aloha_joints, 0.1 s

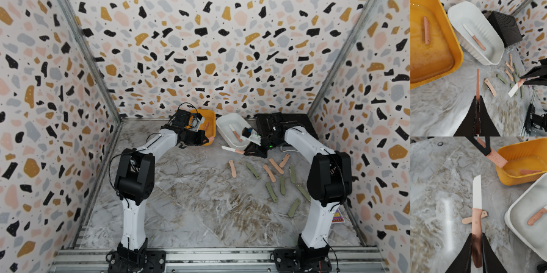R joints 8 114 93 -55 -40 -61, 407 -138 134, 10 67 -74, 97 -24 -9, 16. L joints -18 120 96 -28 33 -13, 473 47 138, 32 -69 -65, -41 -72 56, 4. Camera -126 67 871, 65 -1 -76, -1 -100 1
[-0.322, 2.095, 1.673, -0.488, 0.573, -0.232, 0.04, 0.145, 1.994, 1.627, -0.963, -0.699, -1.057, 0.17]

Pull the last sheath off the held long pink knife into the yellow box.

[-0.356, 2.310, 1.944, -0.384, 0.164, -0.097, 0.00, 0.202, 2.174, 1.880, -0.774, -0.400, -0.571, 0.00]
